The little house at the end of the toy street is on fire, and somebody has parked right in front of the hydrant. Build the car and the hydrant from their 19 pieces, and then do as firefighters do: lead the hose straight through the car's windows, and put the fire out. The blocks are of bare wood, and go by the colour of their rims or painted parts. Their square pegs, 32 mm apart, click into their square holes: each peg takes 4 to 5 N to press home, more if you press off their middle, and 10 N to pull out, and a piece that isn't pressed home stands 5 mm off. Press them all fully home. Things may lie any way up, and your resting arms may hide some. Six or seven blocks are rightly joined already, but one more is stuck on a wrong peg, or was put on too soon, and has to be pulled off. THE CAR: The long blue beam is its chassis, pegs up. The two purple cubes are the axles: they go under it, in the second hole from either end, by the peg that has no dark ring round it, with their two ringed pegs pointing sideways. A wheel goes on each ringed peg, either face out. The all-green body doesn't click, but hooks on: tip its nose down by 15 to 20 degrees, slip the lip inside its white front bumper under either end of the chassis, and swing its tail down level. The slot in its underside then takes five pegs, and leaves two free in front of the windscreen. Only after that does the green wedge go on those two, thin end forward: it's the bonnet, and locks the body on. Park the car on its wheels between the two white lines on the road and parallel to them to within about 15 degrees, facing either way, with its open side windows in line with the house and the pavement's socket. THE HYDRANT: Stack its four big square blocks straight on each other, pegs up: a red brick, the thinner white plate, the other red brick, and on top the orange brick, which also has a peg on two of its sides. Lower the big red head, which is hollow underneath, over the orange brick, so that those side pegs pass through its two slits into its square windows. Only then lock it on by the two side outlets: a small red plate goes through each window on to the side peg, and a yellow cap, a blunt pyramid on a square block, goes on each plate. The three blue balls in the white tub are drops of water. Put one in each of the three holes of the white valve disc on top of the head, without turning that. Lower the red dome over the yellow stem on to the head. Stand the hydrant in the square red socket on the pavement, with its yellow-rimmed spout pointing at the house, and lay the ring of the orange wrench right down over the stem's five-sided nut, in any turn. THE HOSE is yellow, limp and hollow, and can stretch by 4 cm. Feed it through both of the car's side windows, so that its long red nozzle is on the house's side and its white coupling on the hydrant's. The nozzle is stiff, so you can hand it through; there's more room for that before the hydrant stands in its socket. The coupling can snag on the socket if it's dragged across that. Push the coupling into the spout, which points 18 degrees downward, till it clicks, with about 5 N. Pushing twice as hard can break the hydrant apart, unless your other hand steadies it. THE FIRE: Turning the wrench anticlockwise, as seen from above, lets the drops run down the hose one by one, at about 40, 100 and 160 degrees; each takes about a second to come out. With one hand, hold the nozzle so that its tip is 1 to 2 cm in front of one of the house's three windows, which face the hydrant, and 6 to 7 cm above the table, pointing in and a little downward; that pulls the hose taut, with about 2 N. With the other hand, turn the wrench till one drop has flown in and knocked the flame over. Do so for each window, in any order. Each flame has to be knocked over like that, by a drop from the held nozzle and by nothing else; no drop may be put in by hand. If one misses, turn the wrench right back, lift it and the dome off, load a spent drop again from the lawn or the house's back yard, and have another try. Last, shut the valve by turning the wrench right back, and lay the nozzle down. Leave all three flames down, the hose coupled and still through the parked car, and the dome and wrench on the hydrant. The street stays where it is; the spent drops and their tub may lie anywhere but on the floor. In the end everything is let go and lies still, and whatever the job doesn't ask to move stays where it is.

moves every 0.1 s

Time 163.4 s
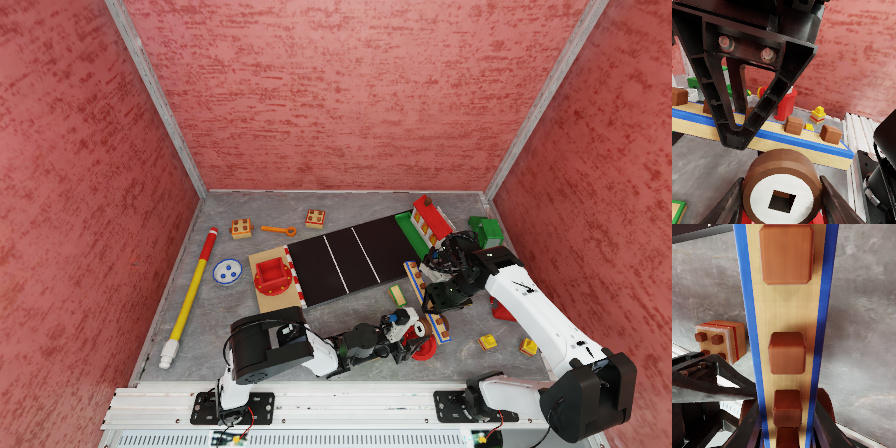C551 R563688333473596502592526530031 L558690321594506534535482408058

R505502501 L497495500501499498515
L498497500
R494498499500500503490
R493498499500500504490 L499502498
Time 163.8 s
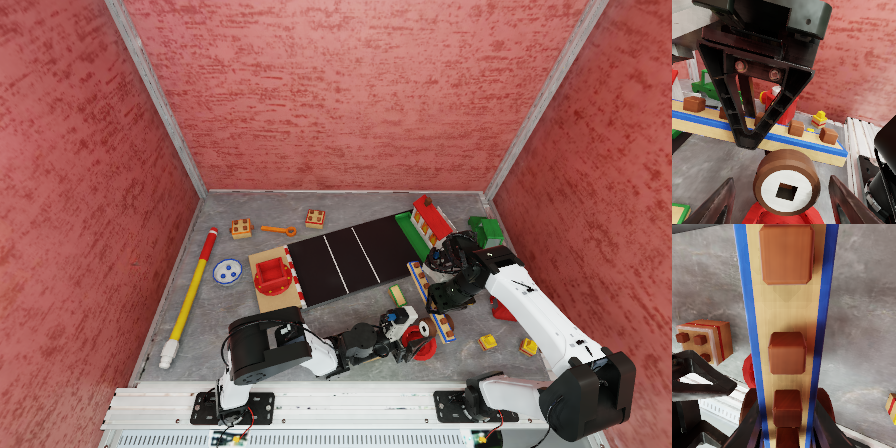C551 R566689333477597502593521530031 L557688322593504536536482408066

R494498499500500504490 L499502498
R494498499500500504490 L499502498
R493497500500500504490 L499502497
R493497500500500504490 L499502498
R493497500500500504490 L499503498
R493497500500500504490 L500502497
R493497500500500504490 L500502497
R493497500500500504490 L500503498
R495497500500500503490 L500503497
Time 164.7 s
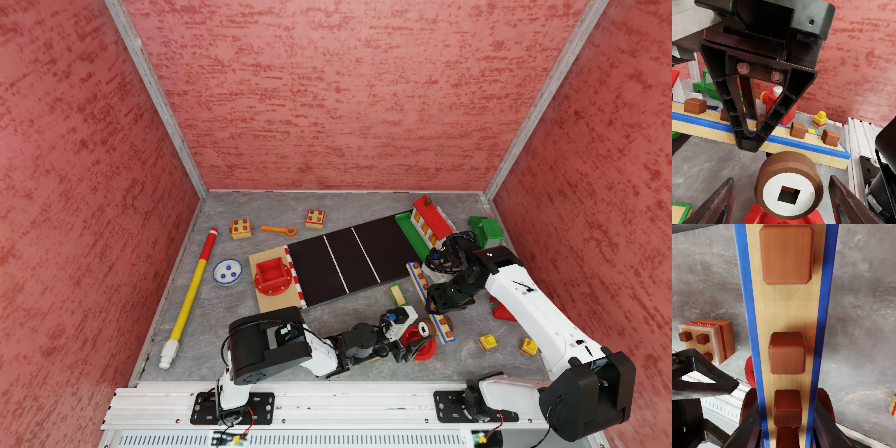C551 R565689333475597501592523530031 L557688322593504536536483408066

R496498501 L500503497
R498498501 L500503497
R498498501 L500503497
R499498502 L500503497
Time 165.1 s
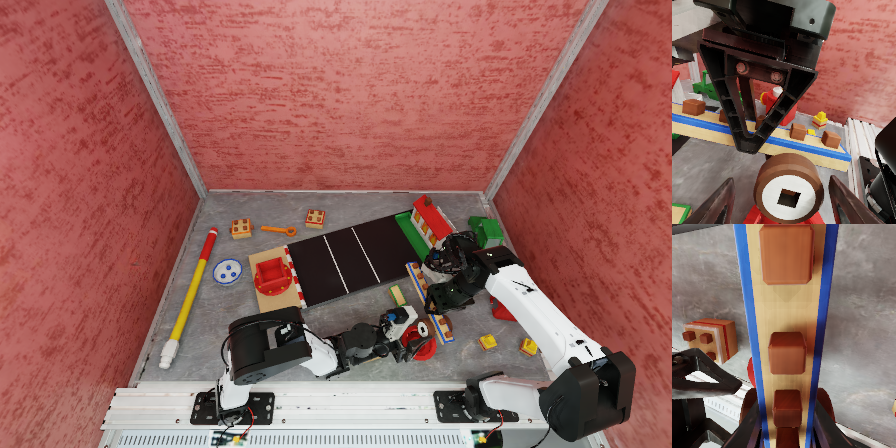C551 R564689333474597501592524530031 L557688322593504536536483408066

R499498502 L500503497
R499498502 L500503498
R499498502 L500503499
R499498502 L500503499
R499498502 L500503500
R499498502 L500503500
R500498502 L500503500
R500498502 L500503500
L500503500
R499499501 L500503500
R499499501 L500503500
L500503500
R505501504500507499490 L489503499500502502500
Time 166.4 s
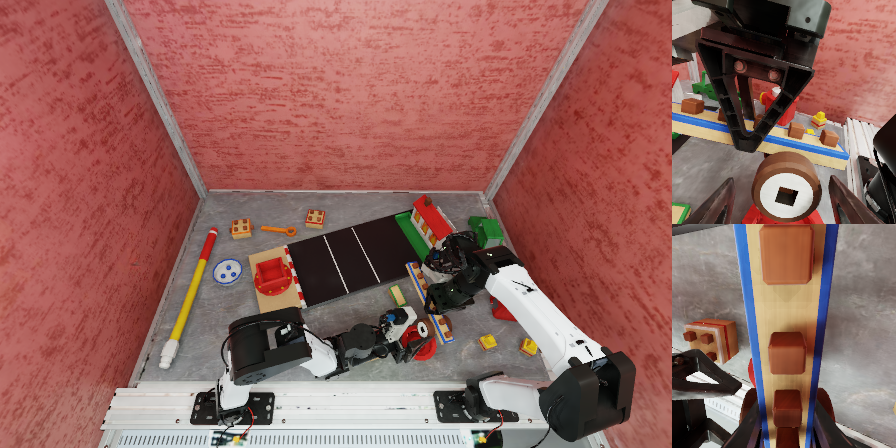C551 R564689333474597501592524530031 L557688321593504535536483408066

R510503507499513497490 L479503498500504504500
R513504509498517495490 L481503512501507506500
R516506511497519494490 L490497530503508506500
R517506511498518493490 L499498536503509506500
